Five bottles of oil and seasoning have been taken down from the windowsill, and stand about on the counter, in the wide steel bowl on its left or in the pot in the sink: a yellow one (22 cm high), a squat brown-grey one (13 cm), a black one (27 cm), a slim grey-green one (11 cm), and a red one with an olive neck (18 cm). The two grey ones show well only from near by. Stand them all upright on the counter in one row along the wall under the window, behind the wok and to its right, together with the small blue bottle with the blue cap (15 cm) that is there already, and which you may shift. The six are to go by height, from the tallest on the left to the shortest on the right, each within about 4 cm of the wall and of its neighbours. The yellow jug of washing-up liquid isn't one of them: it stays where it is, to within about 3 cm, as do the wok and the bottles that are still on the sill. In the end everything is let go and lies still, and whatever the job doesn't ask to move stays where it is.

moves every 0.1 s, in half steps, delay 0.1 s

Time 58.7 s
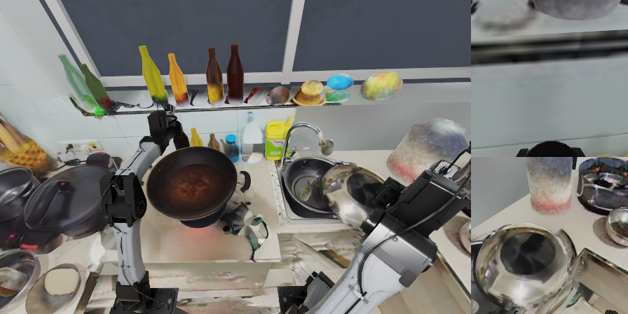C546 R599603315569544558564500423069 L421642441505535593600501494029

L480476498511492497490
L480482498508492498490
L482488499505494498490
L482494499505494498490
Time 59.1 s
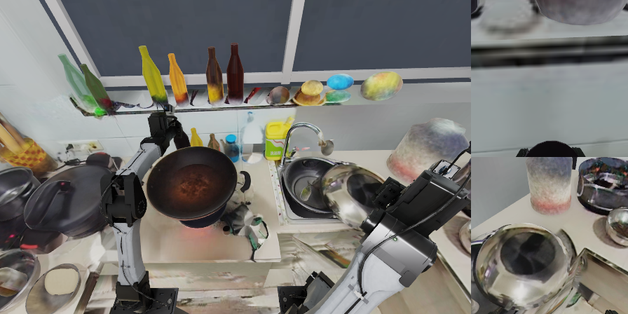C546 R599603315569544558564500423069 L421642442505533594600500495029

L484498500503494499490
L484504500
L484504500
L484504500
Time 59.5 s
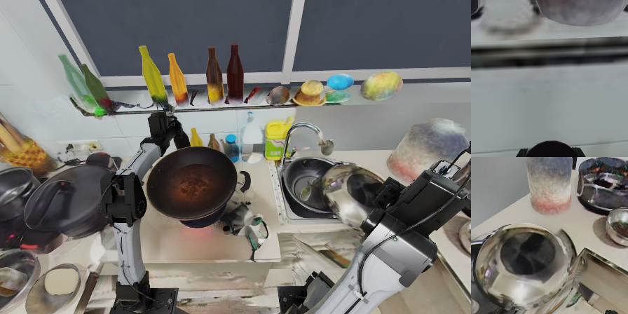C546 R599603315569544558564500423069 L421642442505533594600500495029

L484504500
L484504500
L484504500
L485504499
L488504498
L488504498
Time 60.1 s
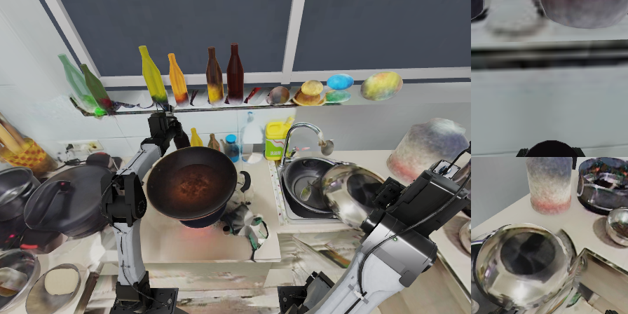C546 R599603315569544558564500423069 L420642442504531595600499496029

L490506497
L492504498
L495504497
L495504497
